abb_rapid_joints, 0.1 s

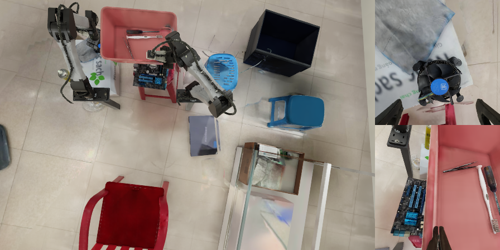R joints 37 50 47 -48 -28 -48, 142 -104 207, 16 71 -68, 97 0 23, 3. L joints 1 142 78 -21 -14 -69, 409 355 -135, 8 24 -97, 94 -34 -1, 92. Camera -250 -202 1093, 6 -7 -100, 0 -100 7
T_ROB_R: MoveAbsJ [37.1,49.6,46.8,-47.9,-27.8,-48.2], vmax, fine, tool0;
T_ROB_R: g_MoveTo 3.3;
T_ROB_L: MoveAbsJ [0.7,141.7,77.7,-21.0,-14.0,-68.6], vmax, fine, tool0;
T_ROB_L: g_MoveTo 92.2;

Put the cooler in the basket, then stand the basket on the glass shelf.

T_ROB_R: g_MoveTo 0.0;
T_ROB_L: MoveAbsJ [0.6,143.0,77.9,-19.6,-13.8,-66.9], vmax, fine, tool0;
T_ROB_L: g_MoveTo 93.1;
